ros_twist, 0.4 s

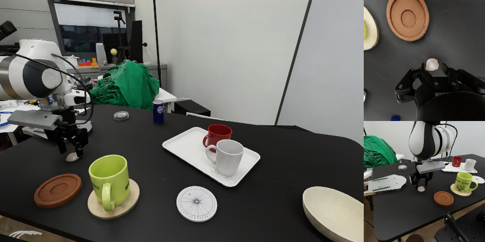R 444 193 26, 0 0 -100, 2 100 0, 62. Camera 33 -261 392, 89 17 -43, 20 -98 3

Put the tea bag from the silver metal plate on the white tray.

twist: {linear: {x: 0.002, y: 0.000, z: 0.002}, angular: {x: 0.00, y: 0.00, z: -0.01}}
gripper: {position: 0.062}
